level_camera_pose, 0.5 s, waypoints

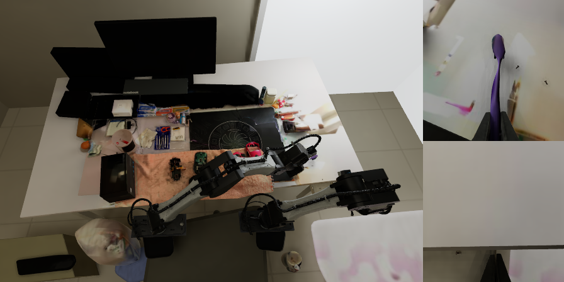R 556 1019 302, -7 80 60, 100 1 10, 2. L 377 938 396, 64 71 30, 40 2 -91, 11. Camera 968, 0 88 48, 100 0 0
R639755325493580560600501510002 L594734349564571530540502409011

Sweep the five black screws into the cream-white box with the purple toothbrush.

R639755325493580560600501510000 L590739347557578527540502408000
